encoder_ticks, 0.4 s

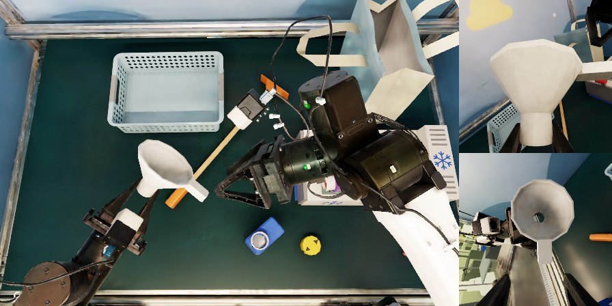R joints 30 95 106 -64 -59 8, 255 2 364, -15 90 -42, 60 -26 -76, 56. L joints -32 36 31 3 -1 21, 251 148 307, 85 -52 -5, -50 -78 -38, 30. Camera 150 -1 853, 29 1 -96, 0 -100 -1
2388,3129,3257,1320,1375,2141,56,1686,2456,2404,2077,2041,2290,30

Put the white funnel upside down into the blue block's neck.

2388,3129,3257,1320,1375,2141,56,1685,2457,2394,2130,2050,2285,0
